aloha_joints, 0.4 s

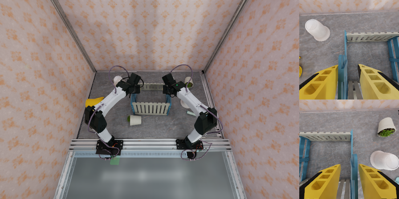R joints 29 93 85 -52 16 25, 373 -148 199, 55 0 -84, -1 -100 0, 40. L joints -29 96 89 -51 -16 -27, 382 116 201, 56 -4 -83, -3 -100 2, 39. Camera -160 -4 985, 50 0 -87, 0 -100 -1
[-0.505, 1.683, 1.550, -0.885, -0.280, -0.467, 0.42, 0.506, 1.627, 1.486, -0.907, 0.277, 0.443, 0.43]

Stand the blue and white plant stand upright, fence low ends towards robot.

[-0.534, 1.634, 1.695, -1.118, -0.310, -0.496, 0.42, 0.528, 1.595, 1.619, -1.101, 0.282, 0.477, 0.43]
